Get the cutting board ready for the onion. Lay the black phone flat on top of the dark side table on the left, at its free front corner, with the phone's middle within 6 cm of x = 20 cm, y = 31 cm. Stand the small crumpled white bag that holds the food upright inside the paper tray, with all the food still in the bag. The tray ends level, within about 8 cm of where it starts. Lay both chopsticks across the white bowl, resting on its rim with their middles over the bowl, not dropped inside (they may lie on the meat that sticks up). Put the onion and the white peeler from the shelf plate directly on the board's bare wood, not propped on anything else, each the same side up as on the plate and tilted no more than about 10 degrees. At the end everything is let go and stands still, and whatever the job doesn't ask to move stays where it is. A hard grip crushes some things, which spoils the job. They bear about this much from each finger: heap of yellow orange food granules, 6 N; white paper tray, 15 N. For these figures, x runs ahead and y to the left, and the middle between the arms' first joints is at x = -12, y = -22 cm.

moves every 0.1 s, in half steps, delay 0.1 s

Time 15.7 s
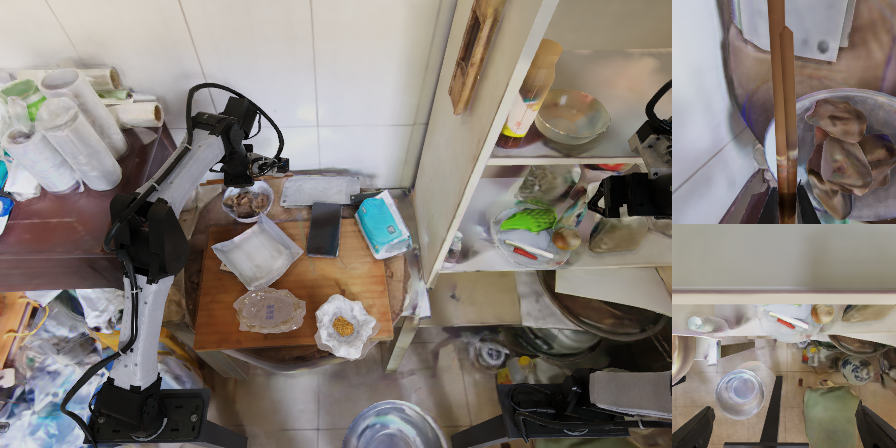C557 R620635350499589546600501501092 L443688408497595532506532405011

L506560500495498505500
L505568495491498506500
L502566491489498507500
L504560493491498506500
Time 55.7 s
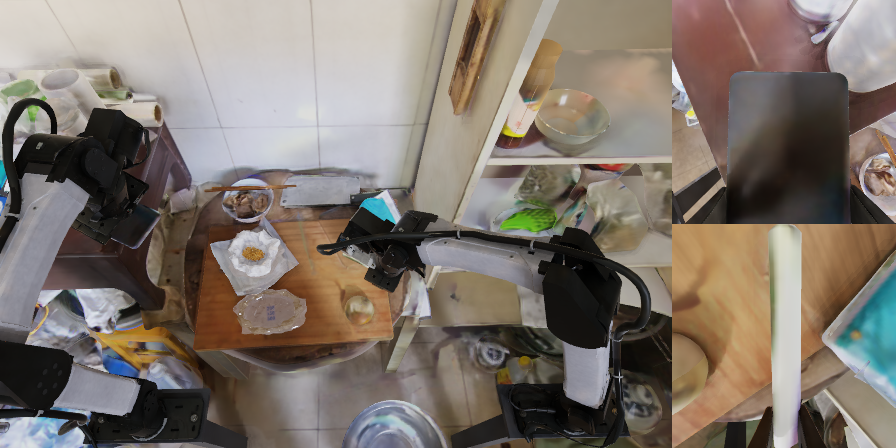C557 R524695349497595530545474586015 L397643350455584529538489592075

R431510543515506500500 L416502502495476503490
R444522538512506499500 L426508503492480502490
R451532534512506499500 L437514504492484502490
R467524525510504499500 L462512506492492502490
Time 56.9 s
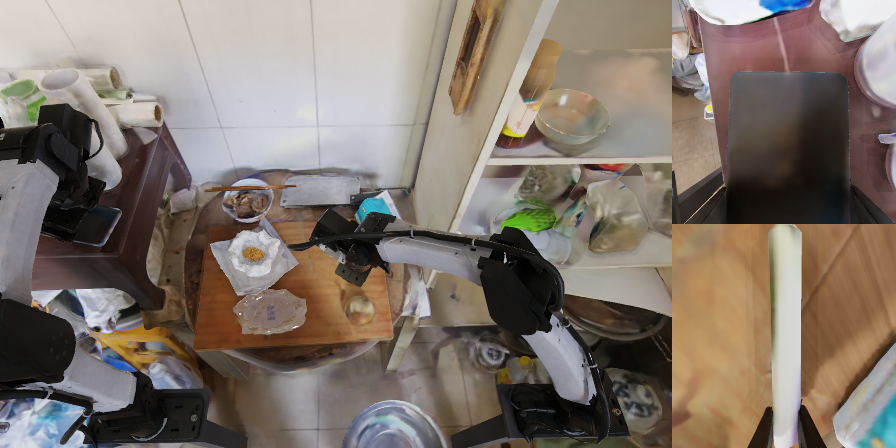C557 R511705357497594534548472583015 L378647350450586514518494598075

R487526512508502498500 L493536498486502495490
R489524511508502498500 L493536498486502495490
R490520509508502498500 L493530498489502497490
R492516508508502498500 L495526497489502497490
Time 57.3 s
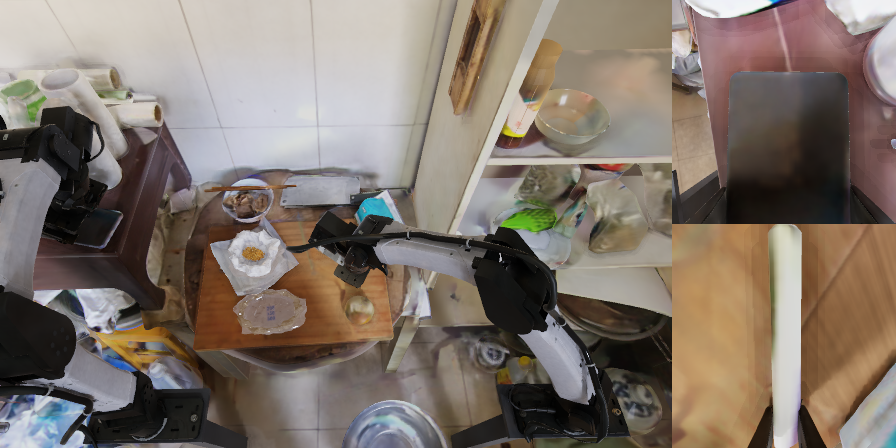C557 R511707357497594534548471583015 L378649350451586512518497598075

R494514508507502496500 L495522497491502498490
R496516507507502496500 L496522499491502498490
R495516505507502496500 L495520497491502498490
R495514505507502496500 L495520497491500498490
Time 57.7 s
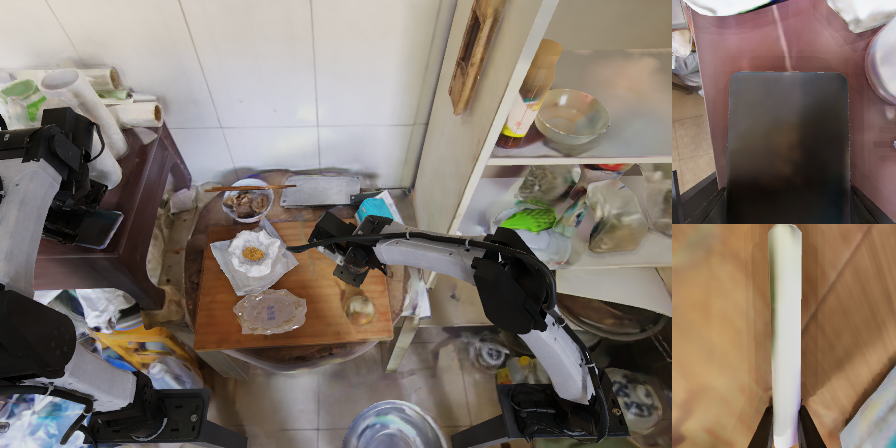C557 R510707358497594535548471583015 L378650350451587511518497598075

R497514505505502497500 L498518499493500498490
R497514505 L499510498
R497514505 L499504498
R501514502
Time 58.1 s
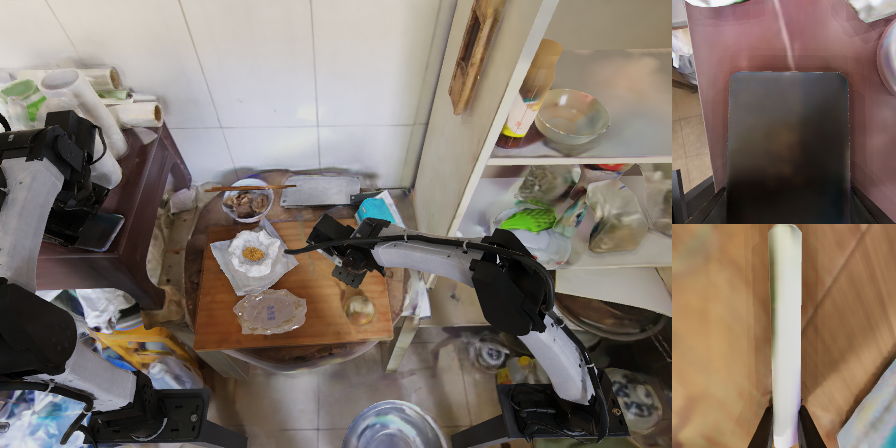C557 R510707358498592538548468582015 L377652350452587508518500598075

R502514499
R503514497
R503514497
R503514497
R503514497
R503514497
R503506497
R503498497
R503498497495500497519 L500500500500500500518
R503498497498500499519 L500500500500500500518
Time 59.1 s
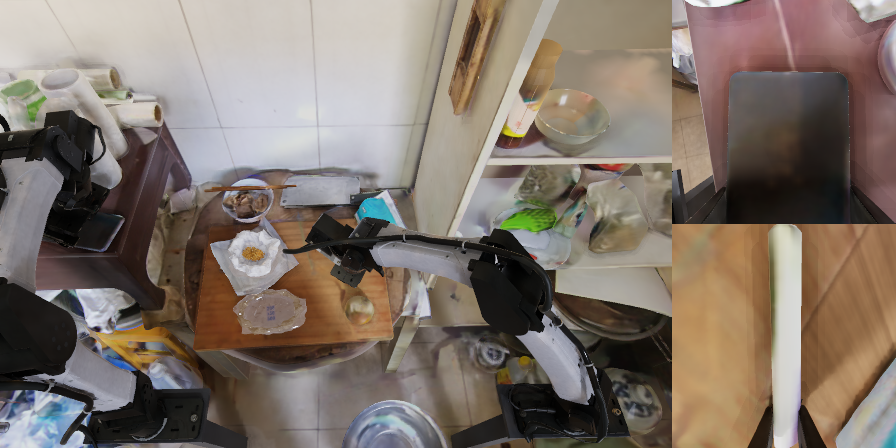C557 R509707359498592539548466581018 L377652349452587508518501598077

R502500493496500499512 L500500500500500500512
R501504487492498500500
R501504487492498502500
R499504488492498502500
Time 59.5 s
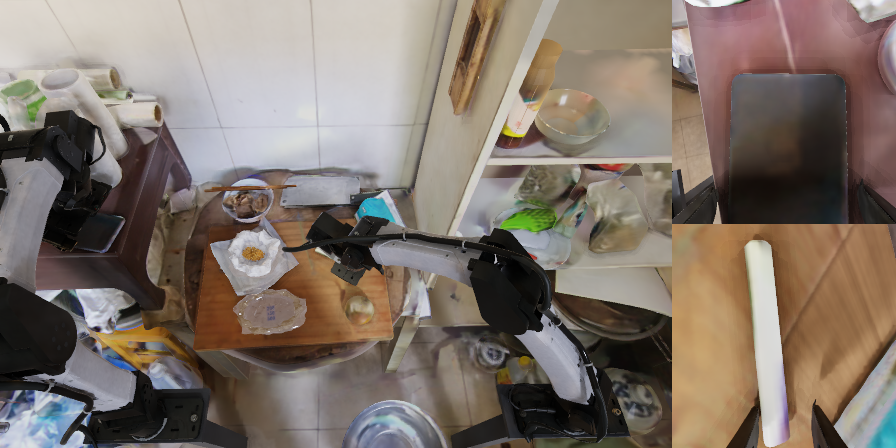C557 R510706360500591541549465580032 L377652349452587508518501598091

R500482485492498502500 L502478499502500501500
R500462485494498502500 L502456501505500503500
R496428486 L507426502519500507500
R490396492 L510408506530500513500
R478392504507498512500 L510422499526500512500
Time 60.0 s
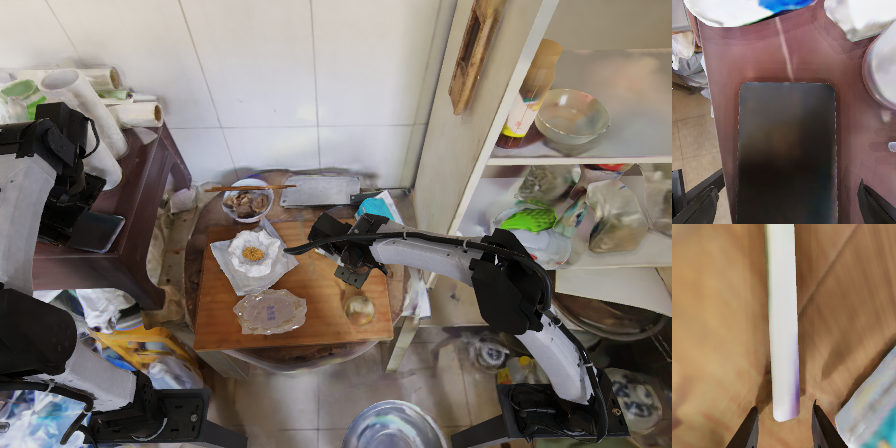C557 R513705356504594533546469583033 L377646350451586512518497598091

R475402509512500513500 L509432495526500512500
R484422509511500511500 L507456494517498508500
R484432510512500513500 L505472497510498506500
R486440510511500511500 L504480501507498502500
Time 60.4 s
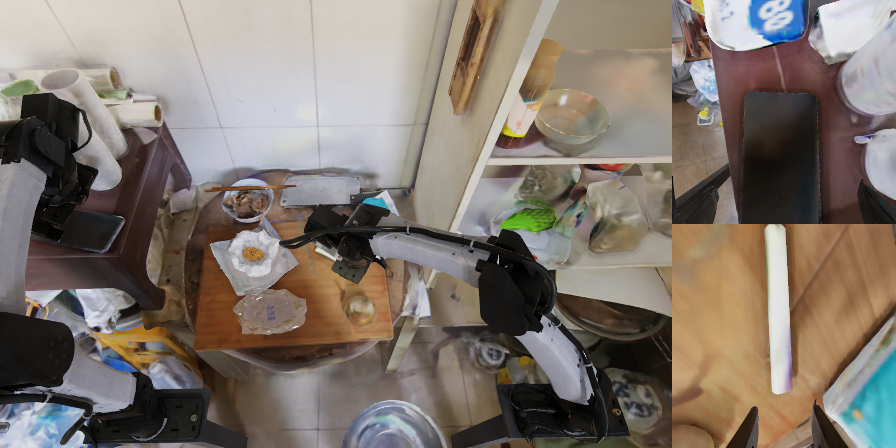C557 R511699356504595532547470583033 L378639350448583520518489598091

R488442509511500511500 L504482501507500502500
R489440511511500511500 L504482501505500503500
R489442511511500511500 L504484499
R488442509511498511500 L504484499
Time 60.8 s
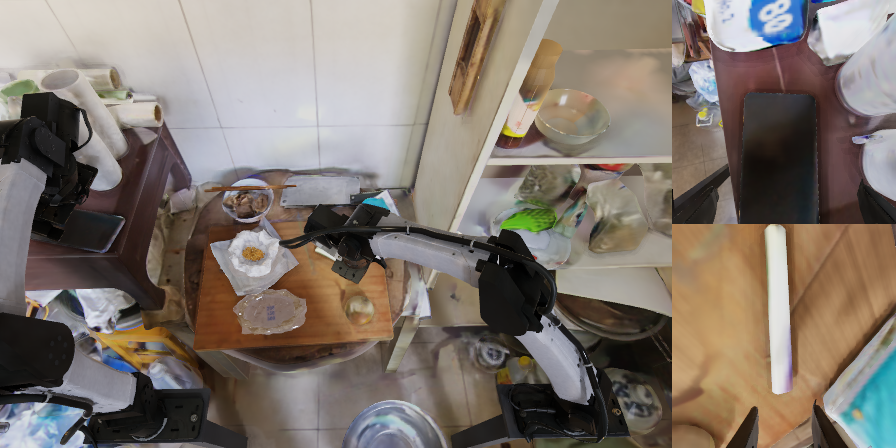C557 R511699356503595532547470583033 L378638350447582520518488598091

R488446509511498510500 L503490497
R492456508508500508500 L501494498
R496478507507500502500 L501496498
R503498505
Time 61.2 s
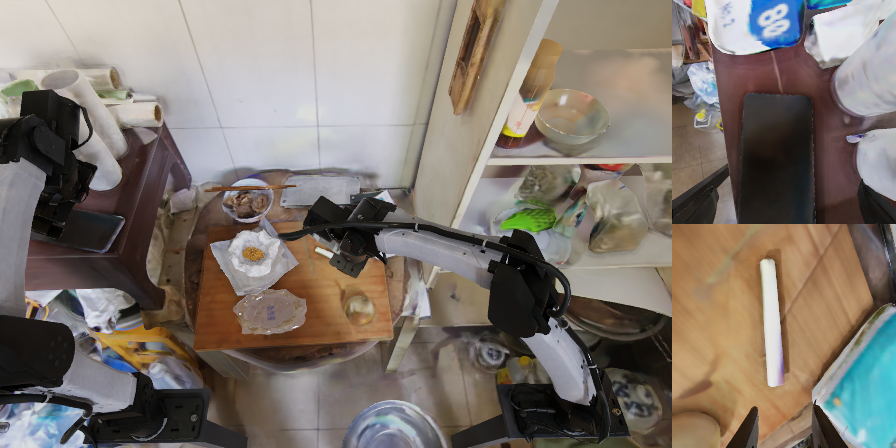C557 R509692357498593536548469582033 L378637350446582521518487597091

R505508503
R504508501
R502508499
R502510499
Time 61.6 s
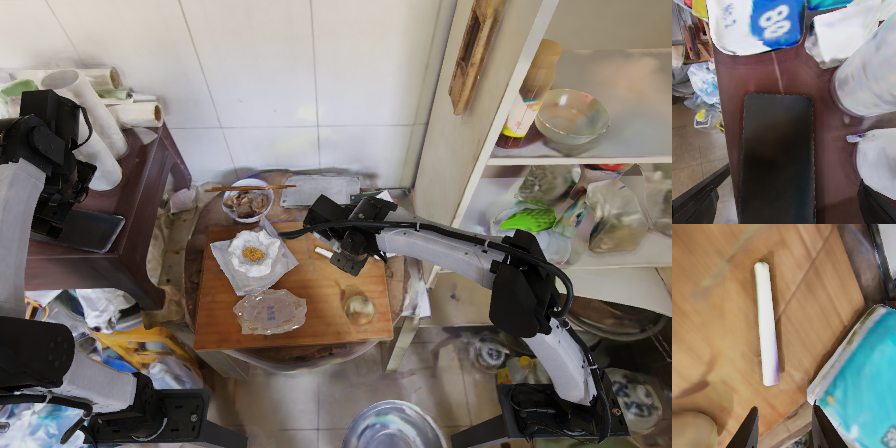C557 R509691357498593538548468581033 L378637350446582521518487597091

R502508499
R501508498
R501508498
R501508498
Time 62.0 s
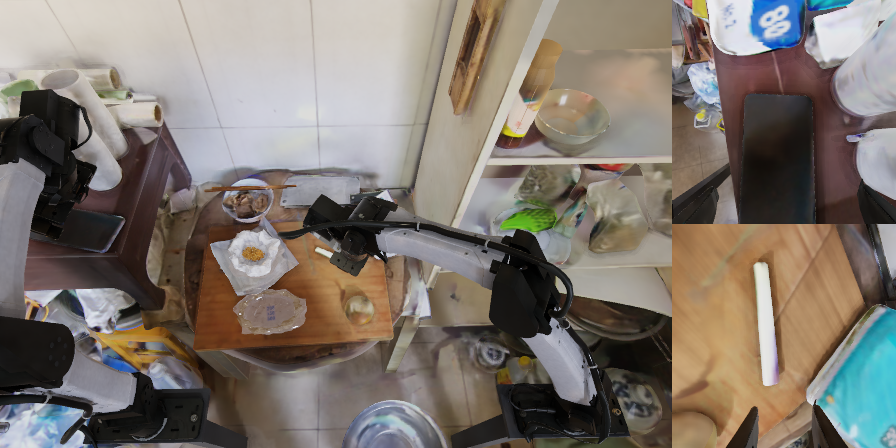C557 R509691357498593538548468581033 L378637350446582521518487597091

R502508499
R502508499
R502508499
R502508499
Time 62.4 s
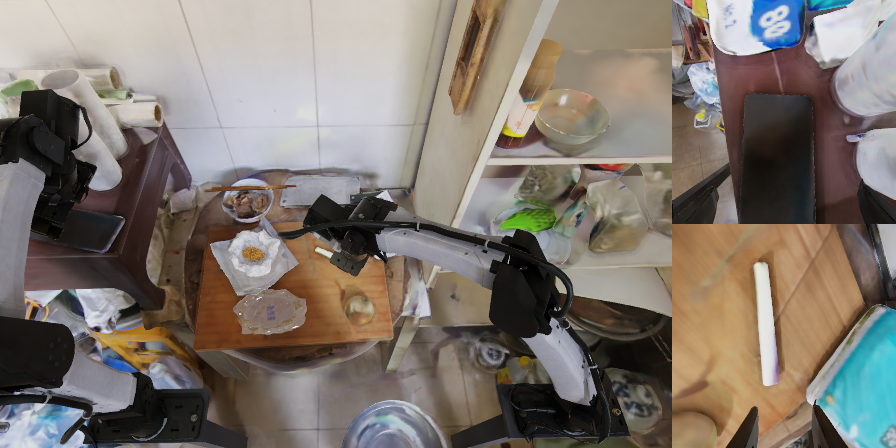C557 R509691357498593538548468581033 L378637350446582521518487597091

R502508499
R502508499
R502508499
R502508499
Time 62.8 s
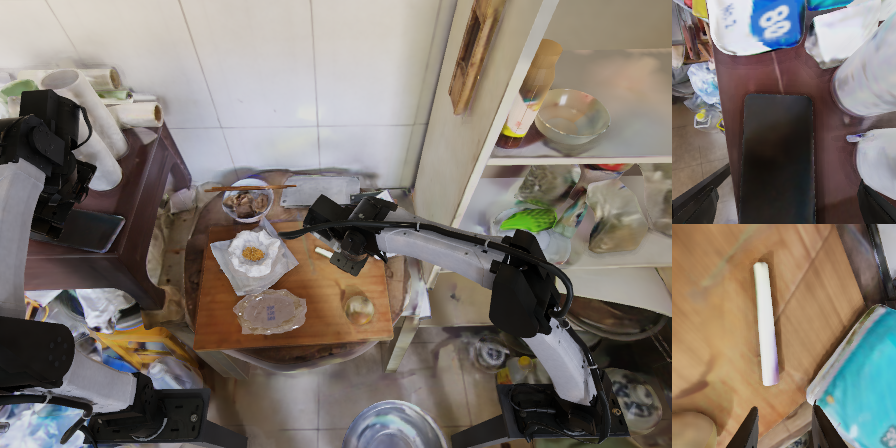C557 R509691357498593538548468581033 L378637350446582521518487597091

R501508498
R501508498
R502506499
done
